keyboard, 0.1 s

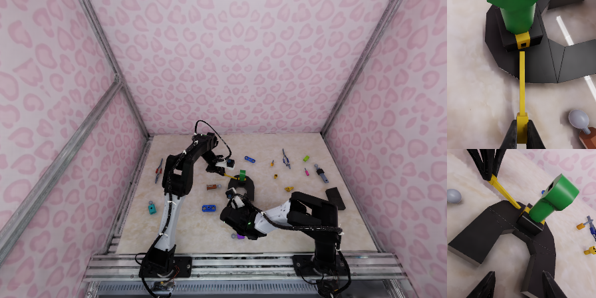R 76 825 408, 4 41 91, 84 -50 19, 45. L -14 834 553, 49 85 -18, -37 2 -93, 10. Camera 872, -1 75 66, 100 1 0

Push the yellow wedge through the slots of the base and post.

R> r1 x1 L> d1 x10
